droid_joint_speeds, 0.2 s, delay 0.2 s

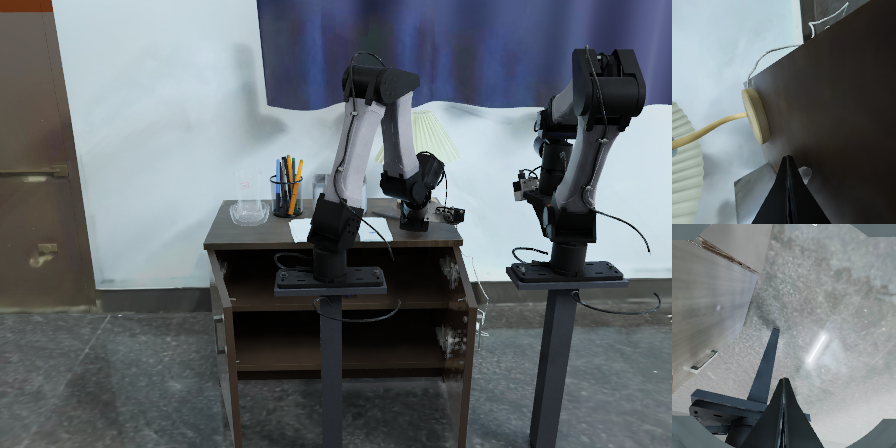R joints -8 65 34 -59 0 -27, 148 -245 224, -1 1 -100, 33 -94 -1, 0. L joints -43 112 36 39 -27 74, 355 6 187, 83 -15 -54, -51 17 -84, 0. Camera -1026 257 691, 94 -4 -35, -4 -100 -1

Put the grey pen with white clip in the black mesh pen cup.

[0.00, 0.00, 0.00, 0.00, 0.00, 0.00, 1.00, -0.01, -0.05, 0.01, -0.07, 0.00, -0.03, 1.00]
